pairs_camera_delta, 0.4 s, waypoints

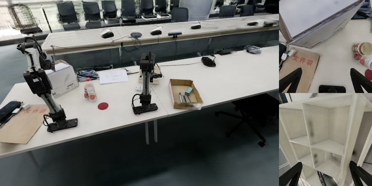R 109 -169 1456, 11 6 99, -11 99 -4, 94. L -674 -158 1058, -13 42 90, 96 -18 23, 94. Camera 849, 0 -78 -63

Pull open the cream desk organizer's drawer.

R: position x=-6 y=+28 z=-20 rotation rx=-3.1 ry=+0.1 rz=-0.1 grip=+1 | L: position x=+0 y=+0 z=+0
